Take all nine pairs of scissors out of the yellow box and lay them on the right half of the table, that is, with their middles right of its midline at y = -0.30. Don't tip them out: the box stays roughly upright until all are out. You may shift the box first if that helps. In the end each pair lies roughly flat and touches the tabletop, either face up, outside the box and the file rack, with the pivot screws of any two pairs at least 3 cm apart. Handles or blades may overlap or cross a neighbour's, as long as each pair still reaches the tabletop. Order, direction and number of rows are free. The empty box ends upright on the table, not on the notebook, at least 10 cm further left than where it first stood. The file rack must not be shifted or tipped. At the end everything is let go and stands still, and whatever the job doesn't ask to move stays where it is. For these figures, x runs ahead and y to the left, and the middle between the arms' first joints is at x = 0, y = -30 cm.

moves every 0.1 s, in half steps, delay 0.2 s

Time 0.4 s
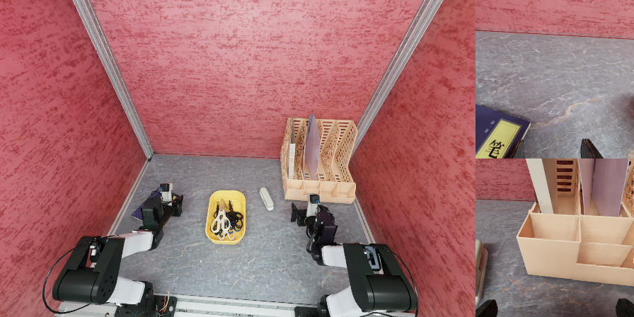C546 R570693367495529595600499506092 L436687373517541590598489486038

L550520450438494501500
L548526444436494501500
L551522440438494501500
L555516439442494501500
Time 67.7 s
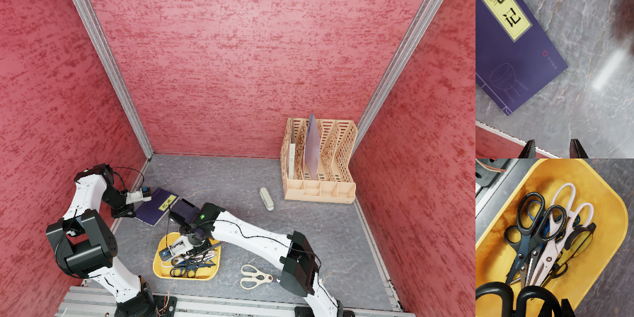C546 R467681316466594503449479583007 L393686348516599506545498411029

R626564532493538480494
R616566535495536484494
R608566537499536488494
R604568537499534488494
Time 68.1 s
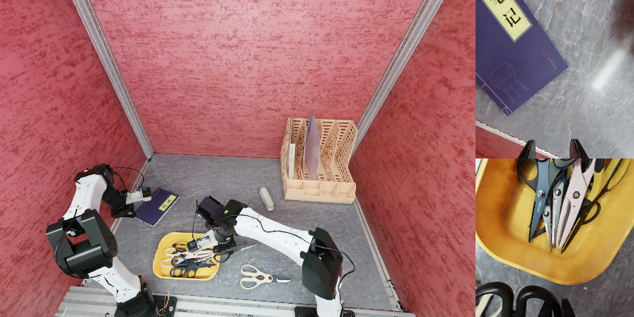C546 R489692320478598501463491593007 L393686348516599506545498411029

R602564540499534488494
R602560540499534488494
R580560532502526490494
R557562523504518492494
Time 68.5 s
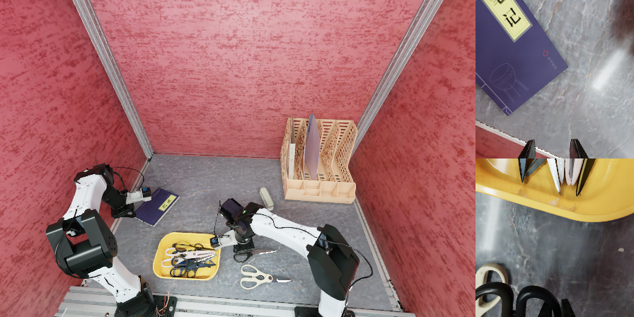C546 R507705325486599500480497598007 L393686348516599506545498411029

R527552517506510496494
R509544512506506498494
R502536510504504498494
R504536508
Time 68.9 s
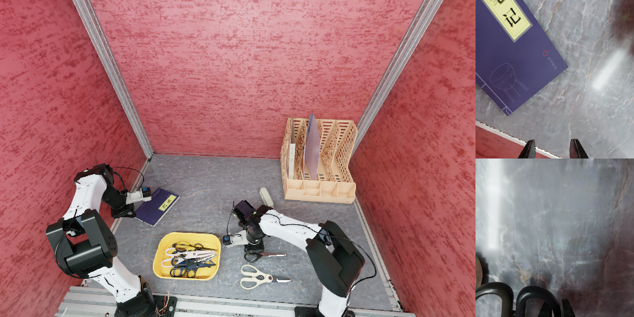C546 R512711326487599502485496599007 L393686348516599506545498411029

R508532502500504494494
R510528498498504492494
R512522497498504492494
R512518497498504490494
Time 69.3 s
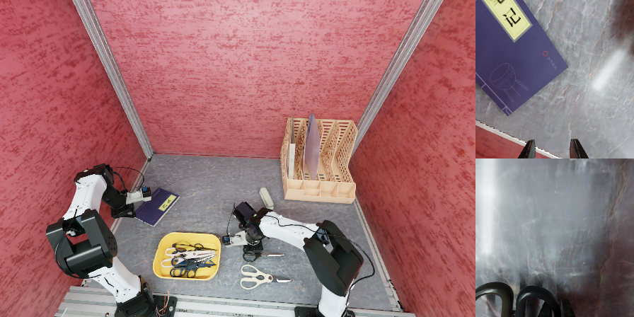C546 R511713327485599504485493599007 L393686348516599506545498411029

R514520495496504490494
R514520495496504490494
R514516495496502492494
R510508496498502494494
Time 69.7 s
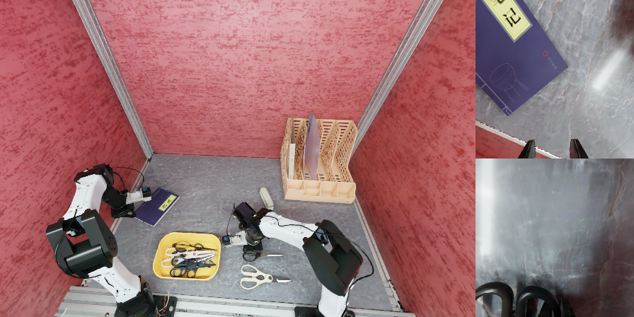C546 R511715328486599504486494599007 L393686348516599506545498411029

R508506496
R508506498
R504496498
R500486500
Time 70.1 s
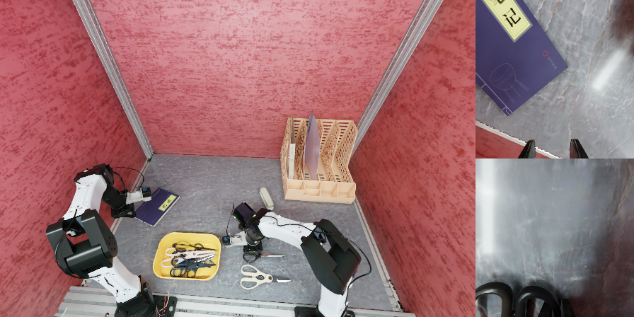C546 R511715328486599504486494599007 L393686348516599506545498411029

R498484500498500496514
R498482502500500496514
R498476502500500498512
R500472502
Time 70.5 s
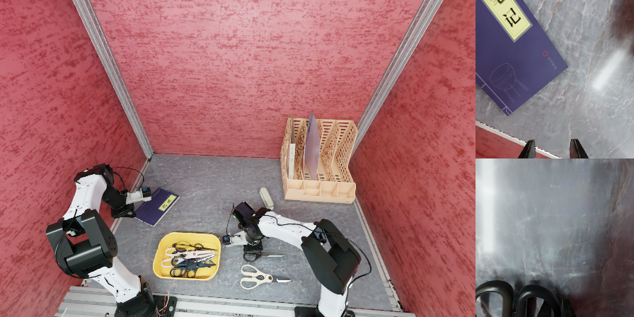C546 R511714328487599504487494599019 L393686348516599506545498411029

R498434502
R496400504
R472380491502498504500
R451376474502498508500
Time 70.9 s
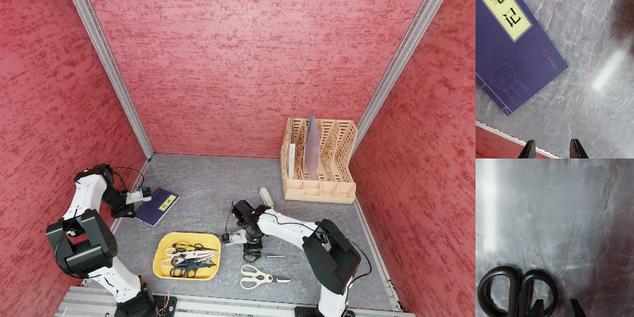C546 R511709329489599503487495599019 L393686348516599506545498411029

R420398448501498512536
R399424430497500512536
R387450425495502514519
R377468429495506516500
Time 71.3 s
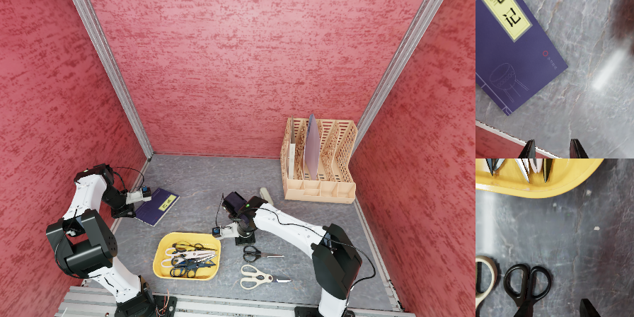C546 R499693325483598506484491598054 L393686348516599506545498411029

R393496441493508514500
R410508452495508514500
R418510464497508514500
R413504470499506518500
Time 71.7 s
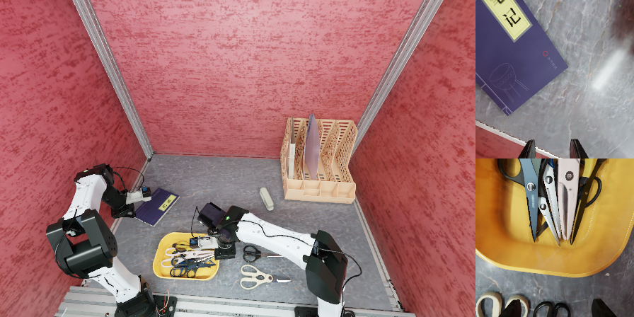C546 R482692313478598504485492599055 L393686348516599506545498411029

R402506468499504520500
R400512466501502520500
R415510474501502518500
R431504481501502516500
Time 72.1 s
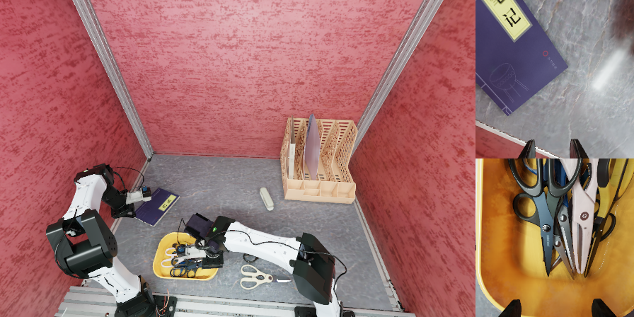C546 R470696308474596504487492599055 L393686348516599506545498411029

R454492492501502514500
R466486500501502512500
R472484501500502510500
R476486499500500510500
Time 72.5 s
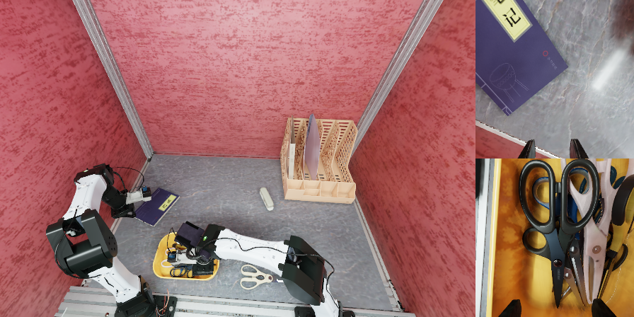C546 R466698306471596504488492599055 L393686348516599506545498411029

R478488499500498508500
R480490499500498508500
R482490497500498506500
R486492497
